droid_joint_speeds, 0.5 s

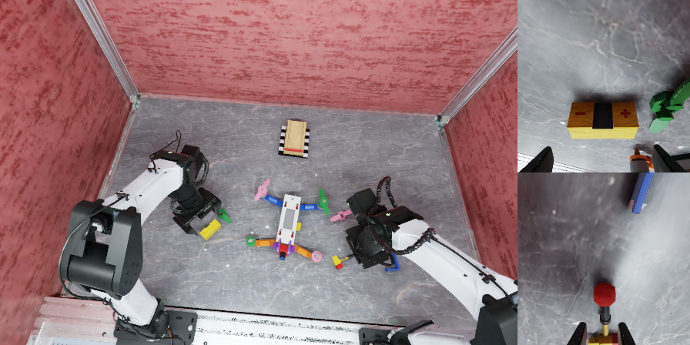R joints 25 88 50 -53 1 91, 218 -208 39, 0 -2 -100, -91 -41 1, 24. L joints -8 104 68 -65 18 -58, 262 216 55, -22 -26 -94, 78 -63 -1, 75. Camera 25 54 827, 47 3 -88, 8 -100 1

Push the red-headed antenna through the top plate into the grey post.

[0.00, 0.04, -0.05, 0.11, 0.00, -0.02, 0.75, 0.00, 0.00, 0.00, 0.00, 0.00, 0.00, 0.21]
